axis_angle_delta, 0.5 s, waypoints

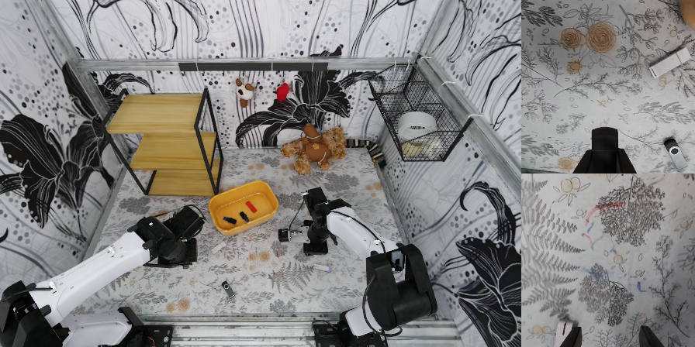R 247 -203 61, 4 20 -98, 100 -1 4, 44. L 195 173 114, 20 3 -98, 14 -99 0, 18. Camera -111 -72 883, 63 2 -78, 0 -100 -3

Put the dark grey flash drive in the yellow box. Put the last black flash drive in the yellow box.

right position: -1.1 0.0 -1.0; rotation: 0.10 1.00 0.00 2.7; gripper: 4.4
left position: 5.2 -3.9 0.0; rotation: 0.01 0.02 1.00 3.7; gripper: 0.6
